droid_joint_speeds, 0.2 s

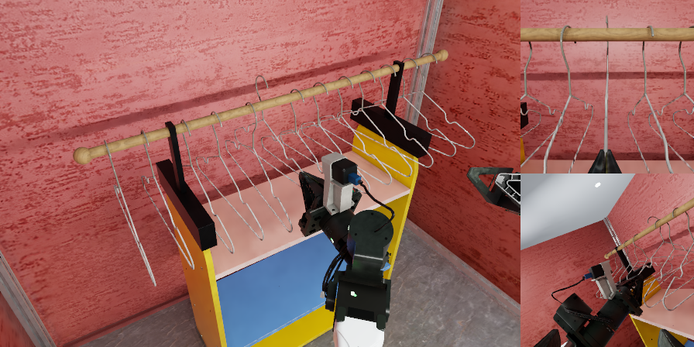R joints -5 63 76 26 -52 63, 270 -191 586, 55 74 38, 81 -36 -46, 69. L joints -43 108 118 13 -43 15, 452 34 554, 96 3 29, 2 -100 1, 2. Camera -2 351 952, 73 -37 -57, -47 -88 -3

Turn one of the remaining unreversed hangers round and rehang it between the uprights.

[0.00, 0.00, 0.00, 0.00, 0.00, 0.00, 0.25, -0.01, -0.07, -0.28, 0.10, -0.02, 0.00, 1.00]
